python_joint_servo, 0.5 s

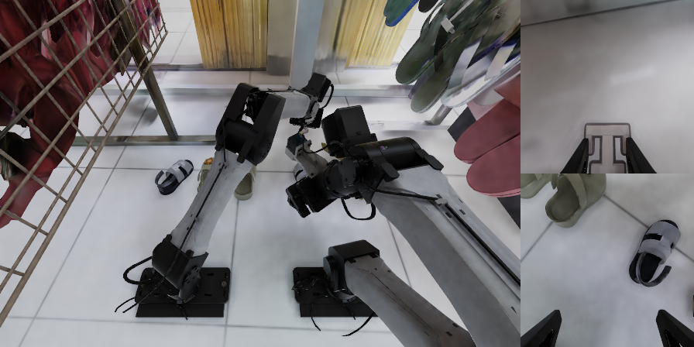R joints 12 43 38 -59 -10 -20, 171 -103 124, 39 26 -89, 57 -82 1, 87. L joints -34 149 121 -21 -13 -15, 555 -164 14, 66 -17 -73, -26 -97 -1, 35. Camera -113 -1 561, 61 1 -79, 0 -100 -1
right.servo_j([0.218, 0.743, 0.659, -1.034, -0.166, -0.356])
right.gripper.move(0.087)
left.servo_j([-0.599, 2.603, 2.104, -0.361, -0.234, -0.256])
left.gripper.move(0.035)

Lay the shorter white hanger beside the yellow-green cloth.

right.gripper.move(0.088)
left.servo_j([-0.602, 2.567, 2.100, -0.392, -0.236, -0.257])
left.gripper.move(0.056)
